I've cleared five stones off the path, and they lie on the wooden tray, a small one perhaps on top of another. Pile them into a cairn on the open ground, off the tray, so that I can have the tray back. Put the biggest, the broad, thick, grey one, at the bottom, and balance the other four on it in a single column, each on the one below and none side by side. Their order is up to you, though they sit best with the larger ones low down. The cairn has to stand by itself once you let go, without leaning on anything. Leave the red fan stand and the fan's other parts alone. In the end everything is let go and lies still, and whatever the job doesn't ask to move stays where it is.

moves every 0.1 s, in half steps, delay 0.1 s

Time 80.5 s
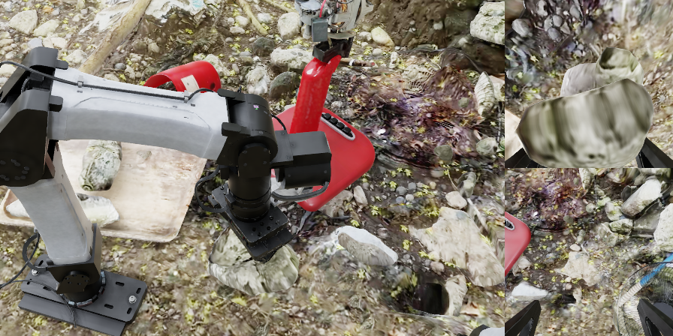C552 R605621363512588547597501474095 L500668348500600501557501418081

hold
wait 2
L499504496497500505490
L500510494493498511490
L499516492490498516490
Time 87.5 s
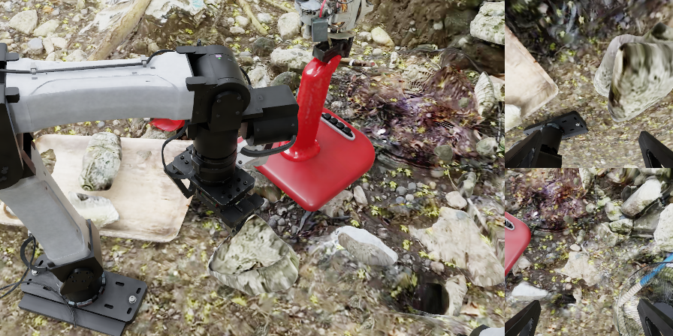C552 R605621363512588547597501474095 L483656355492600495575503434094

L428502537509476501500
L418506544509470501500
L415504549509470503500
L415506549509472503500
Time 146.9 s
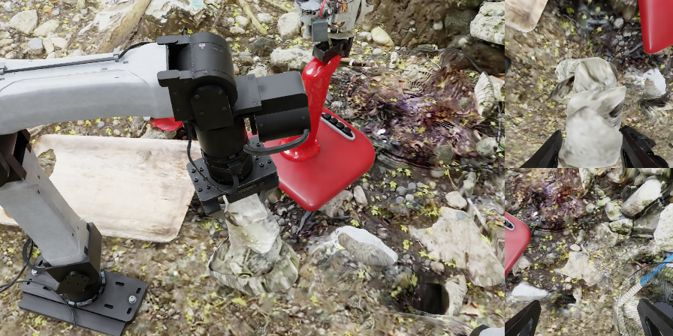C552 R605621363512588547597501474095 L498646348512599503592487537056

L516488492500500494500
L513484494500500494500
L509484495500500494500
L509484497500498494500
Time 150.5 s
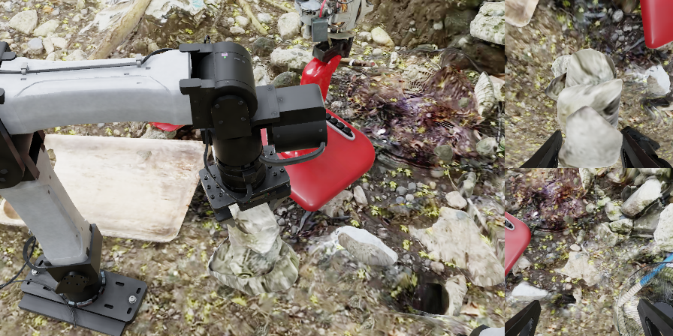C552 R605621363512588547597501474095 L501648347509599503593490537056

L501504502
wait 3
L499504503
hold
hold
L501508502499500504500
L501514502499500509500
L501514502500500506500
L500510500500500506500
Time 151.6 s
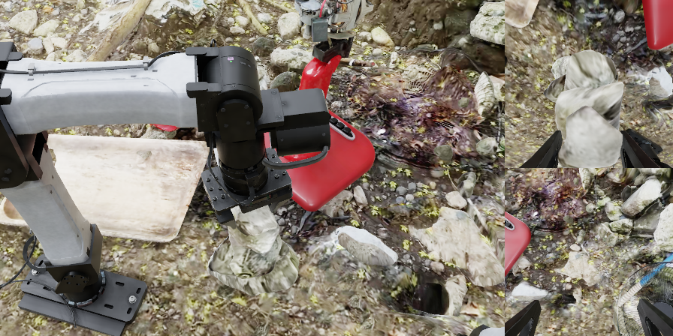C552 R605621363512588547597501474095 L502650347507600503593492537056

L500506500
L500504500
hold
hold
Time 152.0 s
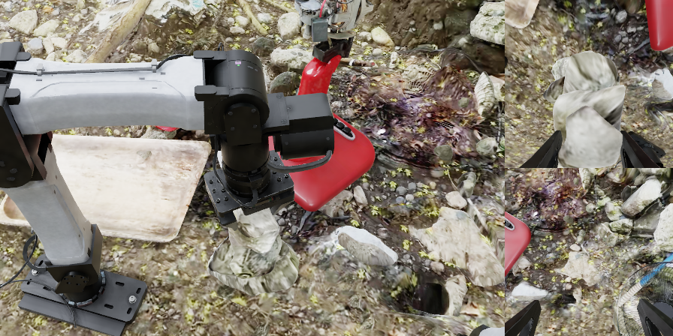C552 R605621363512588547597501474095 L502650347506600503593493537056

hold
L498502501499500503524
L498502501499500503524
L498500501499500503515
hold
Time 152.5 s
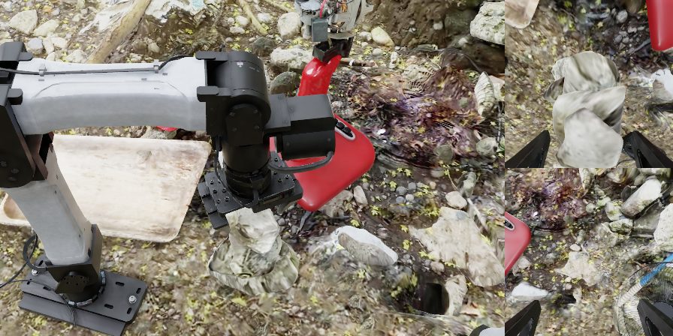C552 R605621363512588547597501474095 L502651347505600503593494537079

hold
hold
hold
hold
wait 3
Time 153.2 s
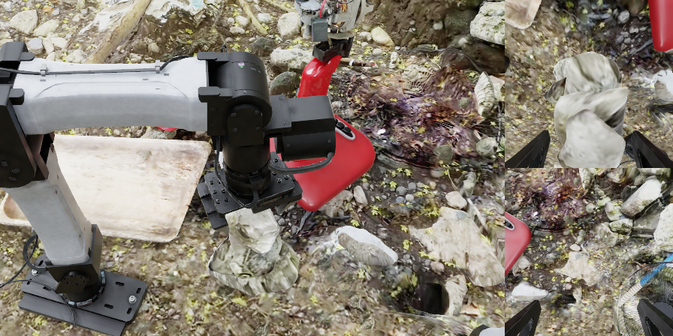C552 R605621363512588547597501474095 L501651347504600503593495537079

hold
hold
hold
hold
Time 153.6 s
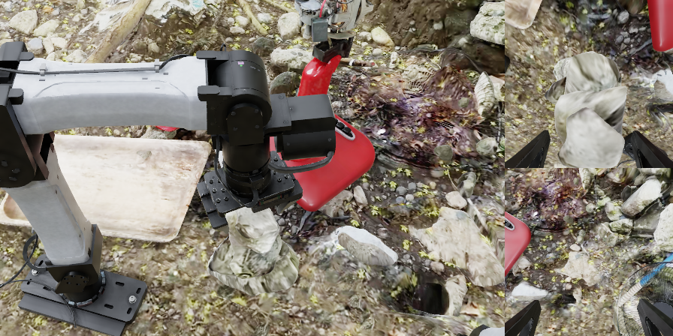C552 R605621363512588547597501474095 L502650347505600503593494537079

hold
L499484498
L499466496
L485446505501502497500
L469438514503500497500
L442452530504500494500
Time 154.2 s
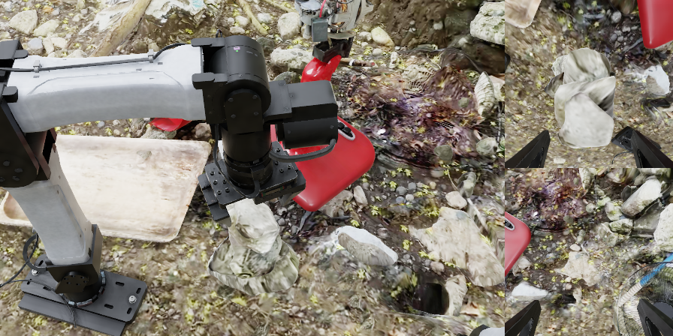C552 R605621363512588547597501474095 L502644347507600503593492536079

L425460542505500490500
L418468546506500487500
L434482535506502492500
L450498527505504496500
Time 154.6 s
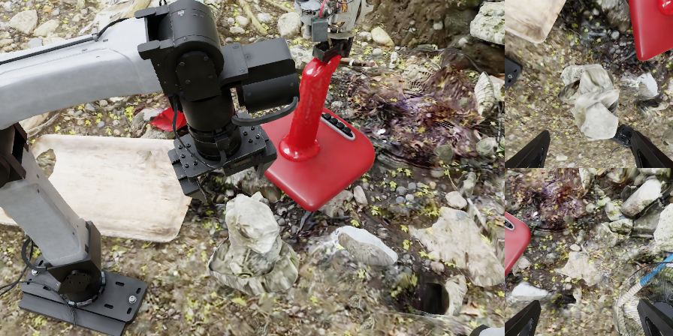C552 R605621363512588547597501474095 L492637354514599506591484538079

L461508523504506499500
L463512523504504499500
L468506519504504494500
L475502514504504494500
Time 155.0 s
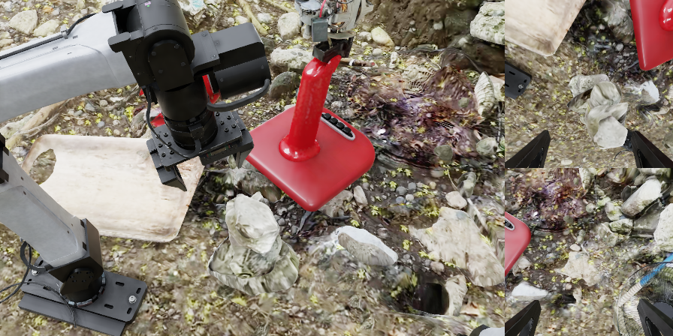C552 R605621363512588547597501474095 L486637357514599507592484537079

L482502515503504495500
L485504513
L483508512501502496500
L482506510
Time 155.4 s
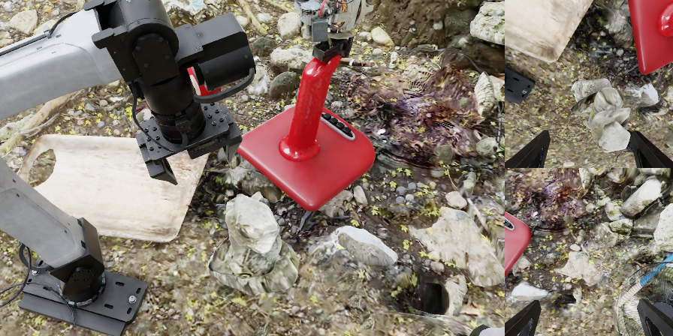C552 R605621363512588547597501474095 L483637359515599508592483536079

L484504508502502493500
L491504505503502495500
L496506501
L501506502
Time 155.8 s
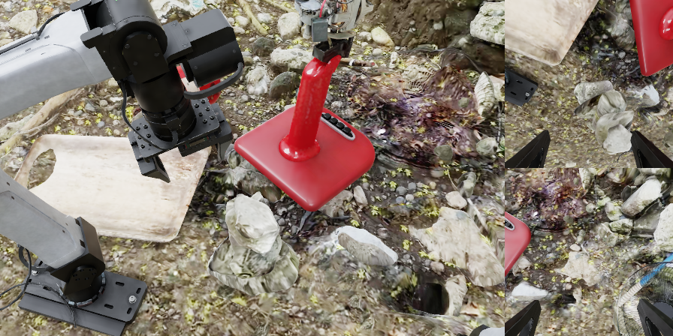C552 R605621363512588547597501474095 L481637360516598508592482535079

L501506502
L501506502
L501506502
L501506502
L501504502
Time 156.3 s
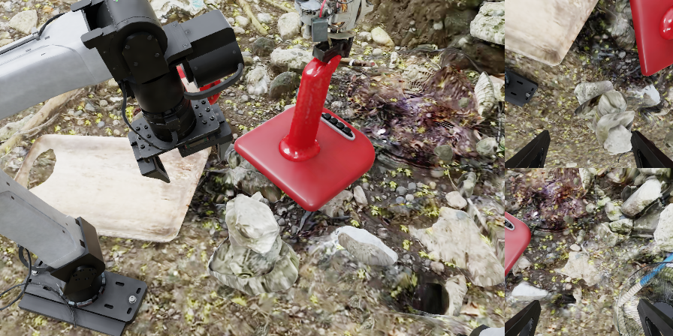C552 R605621363512588547597501474095 L481638360516598508592483535079

hold
hold
hold
hold
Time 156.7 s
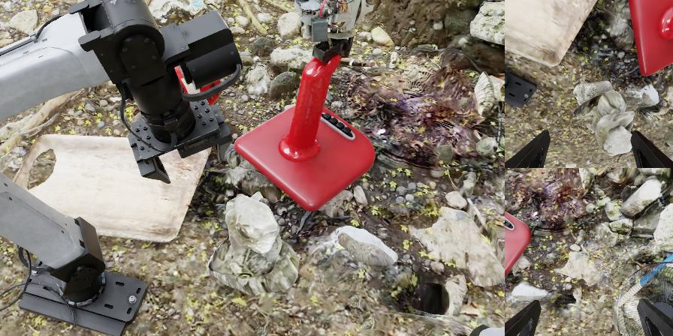C552 R605621363512588547597501474095 L481638360517598508592481535079

hold
hold
hold
hold
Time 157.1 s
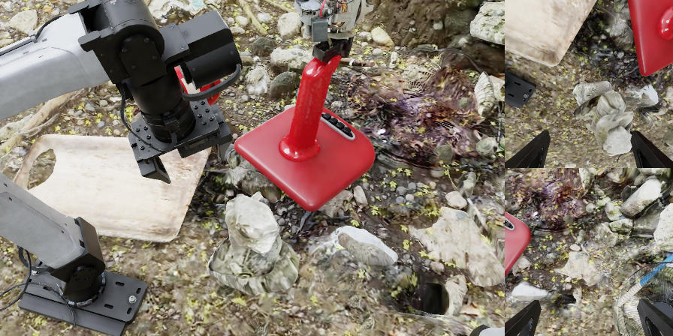C552 R605621363512588547597501474095 L481638360517598508592481535079

hold
hold
hold
hold
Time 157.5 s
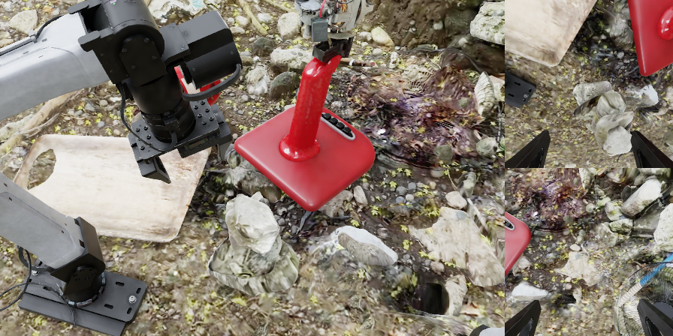C552 R605621363512588547597501474095 L481638360517598508592481535079

hold
hold
hold
hold
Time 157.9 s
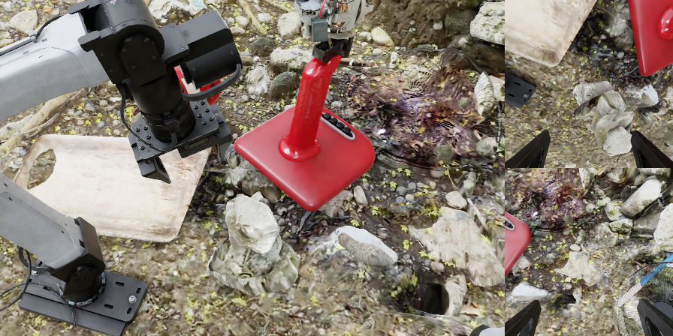C552 R605621363512588547597501474095 L481638360517598508592481535079

done
